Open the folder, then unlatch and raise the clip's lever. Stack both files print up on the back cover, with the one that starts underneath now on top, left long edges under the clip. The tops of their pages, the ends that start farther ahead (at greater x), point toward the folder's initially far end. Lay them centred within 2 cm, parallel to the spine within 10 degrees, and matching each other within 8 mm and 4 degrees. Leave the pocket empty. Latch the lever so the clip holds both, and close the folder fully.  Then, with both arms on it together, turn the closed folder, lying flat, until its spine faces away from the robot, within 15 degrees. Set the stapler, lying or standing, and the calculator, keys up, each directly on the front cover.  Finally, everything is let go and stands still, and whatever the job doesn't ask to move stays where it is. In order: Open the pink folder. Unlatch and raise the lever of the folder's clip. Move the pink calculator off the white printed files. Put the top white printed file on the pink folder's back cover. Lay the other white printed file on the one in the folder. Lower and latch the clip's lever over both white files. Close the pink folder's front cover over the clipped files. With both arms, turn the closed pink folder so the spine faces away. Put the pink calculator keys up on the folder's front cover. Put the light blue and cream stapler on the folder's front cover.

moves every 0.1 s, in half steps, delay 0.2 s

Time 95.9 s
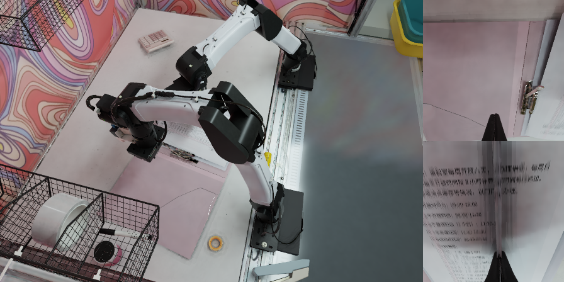C559 R485695387500600505540496591002 L455680346503600499542499591000

R508530490498502494499
R508530492498500492499
R509530494500500492499
R509530495500500492499
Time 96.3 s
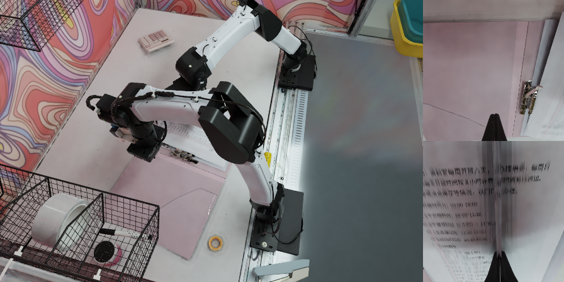C559 R485695387500600504541496591002 L455680346503600499542499591000

R510530497500500492499
R509530495500500492499
R510530497502500491499
R508526500502500493499
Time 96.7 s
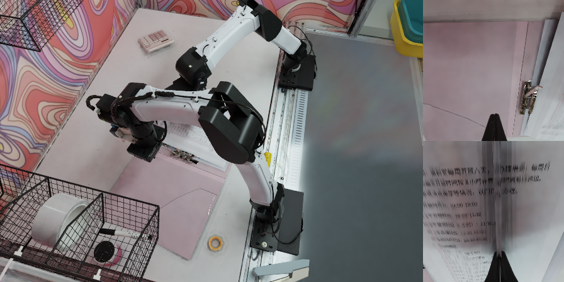C559 R485695386500600503541497591002 L455680346503600499542499591000

R506514500
hold
hold
R501498504
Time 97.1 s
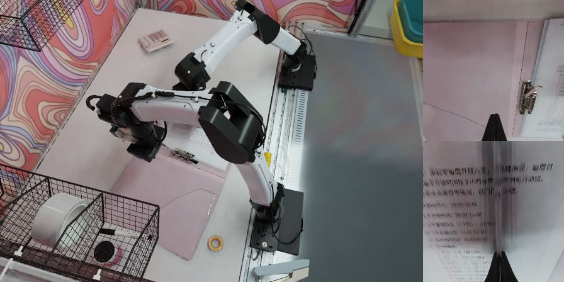C559 R486699386504600503540496591002 L455680346503600499542499591000

R501500504
hold
hold
hold
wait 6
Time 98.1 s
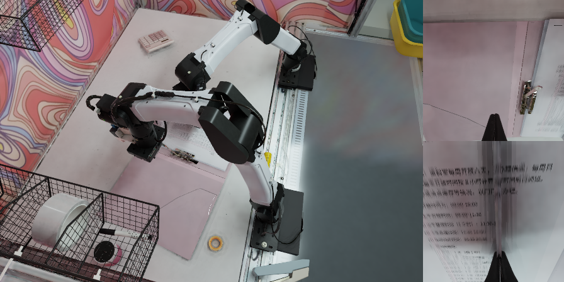C559 R486699385503600503541496591002 L455680346503600499542499591000

hold
hold
hold
R499498504
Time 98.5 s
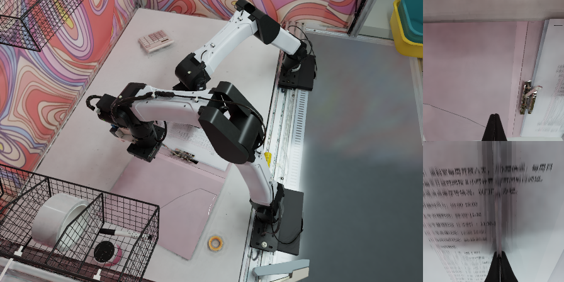C559 R486699385503600503541496591002 L455680346503600499542499591000

R499498504
R499494502
R498490501
R497490495
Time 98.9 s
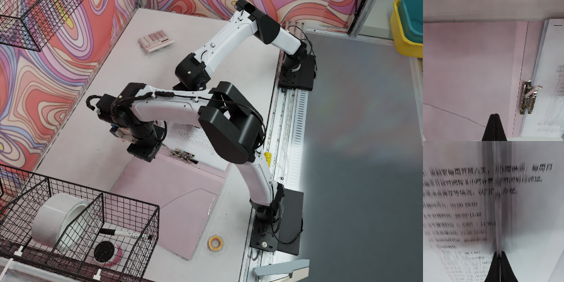C559 R486699385503600503541496591002 L455680346503600499542499591000

R495492491
R493492489
R494494487
R497500488
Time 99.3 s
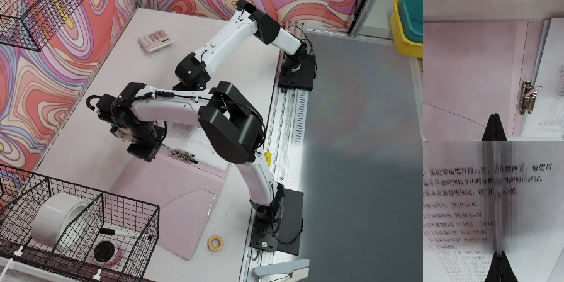C559 R486698386503600504541495591002 L455680346503600499542499591000

R499500488
R498500486
R498500486
R499500488
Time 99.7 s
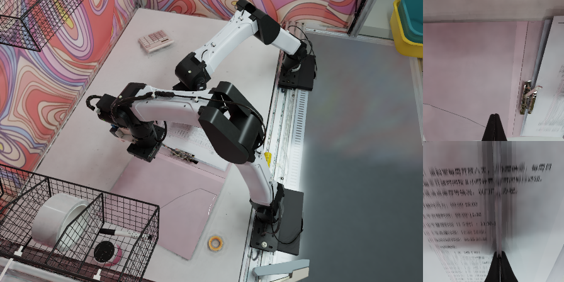C559 R486697386502600506540494591002 L455680346503600499542499591000

R502500491
R504500493
R503500495
R501500496
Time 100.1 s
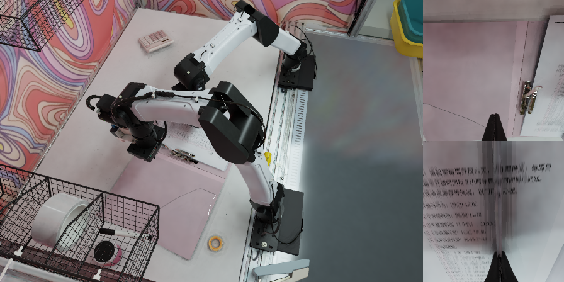C559 R485698385502600505540495591002 L455680346503600499542499591000

hold
hold
R499494498498500501539
R499490498500500500539
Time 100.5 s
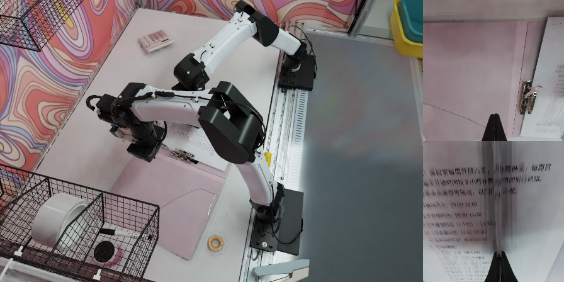C559 R485698385503600504541495591002 L455680346503600499542499591000

R498486501501500502525
R498484501
R506472507
R511456511
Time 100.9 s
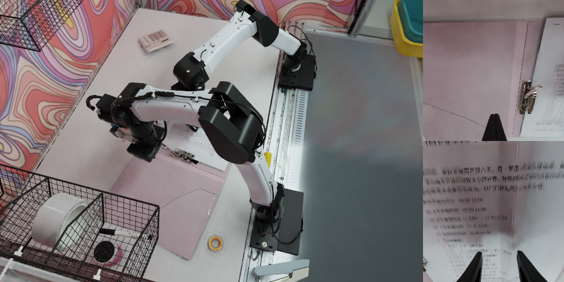C559 R485696384503600503541496591040 L455680346503600499542499591000

R522426529
R531398547
R525402541
R515422531497500505500
